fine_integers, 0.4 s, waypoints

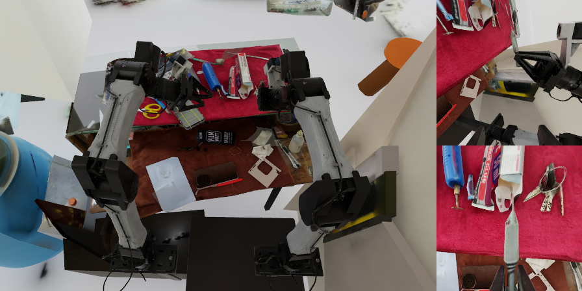R 425 -139 281, 54 31 -78, 20 -95 -25, 14. L 385 39 338, 13 -88 -46, -17 -47 86, 51. Camera -105 -11 879, 52 1 -85, 2 -100 0
42549,-13929,28065,-27061,-1631,-8555,1403,38483,3850,33760,20522,-891,2420,5146

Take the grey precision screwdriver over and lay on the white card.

36810,-3301,31247,-23544,1130,-9373,756,38529,3802,33814,20536,-824,2375,5195
